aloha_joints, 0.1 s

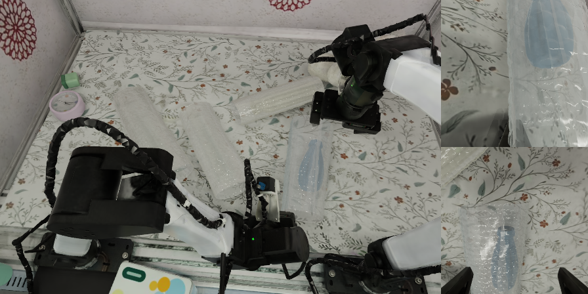R joints 17 89 71 -63 4 26, 295 -225 142, 20 -3 -98, -15 -99 0, 88. L joints -87 117 54 13 -37 -77, 117 -130 18, 62 -50 -61, -15 -84 53, 3. Camera -121 3 692, 52 4 -85, 8 -100 0
[-1.526, 2.039, 0.937, 0.234, -0.649, -1.351, 0.04, 0.291, 1.546, 1.231, -1.096, 0.075, 0.447, 0.95]

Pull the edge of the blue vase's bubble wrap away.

[-1.510, 2.019, 0.777, 0.624, -0.587, -1.404, 0.00, 0.291, 1.546, 1.231, -1.096, 0.075, 0.447, 0.95]
